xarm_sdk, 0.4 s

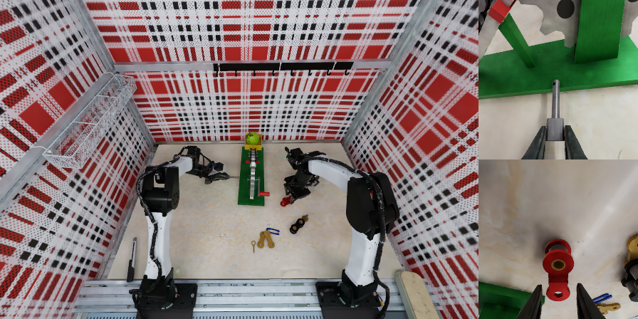R 353 -173 56, -6 14 -99, -92 -39 1, 33. L 474 128 47, 6 -87 -48, -97 7 -25, 18. Camera -50 52 806, 64 0 -77, -1 -100 -1
right.set_servo_cartesian([353.1, -172.5, 55.7, 179.7, 8.6, -67.4])
right.set_gripper_position(298)
left.set_servo_cartesian([473.8, 127.6, 47.4, -153.1, -57.1, -117.0])
left.set_gripper_position(160)

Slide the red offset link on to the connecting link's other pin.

right.set_servo_cartesian([353.1, -171.0, 43.3, 180.4, 9.1, -67.5])
right.set_gripper_position(285)
left.set_servo_cartesian([474.0, 127.8, 47.6, -153.1, -57.2, -117.1])
left.set_gripper_position(24)
